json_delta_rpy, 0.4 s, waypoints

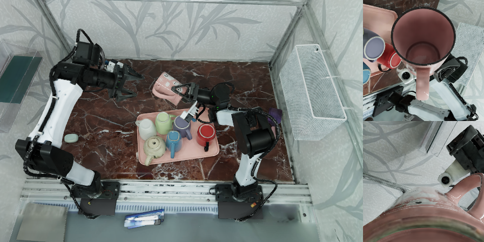R 354 -20 259, 11 98 13, -43 -7 90, 86. L 313 115 339, 19 -83 -52, 32 -45 83, 77. Camera -163 -46 989, 46 -1 -89, 2 -100 2

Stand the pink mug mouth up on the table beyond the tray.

{"right": {"position": {"x": -1.7, "y": -1.0, "z": 11.2}, "rotation": {"roll": 0.9, "pitch": -1.7, "yaw": 0.0}, "grip": 0.46}, "left": {"position": {"x": -10.3, "y": -20.2, "z": -4.3}, "rotation": {"roll": 0.6, "pitch": 0.5, "yaw": -1.4}, "grip": 0.79}}
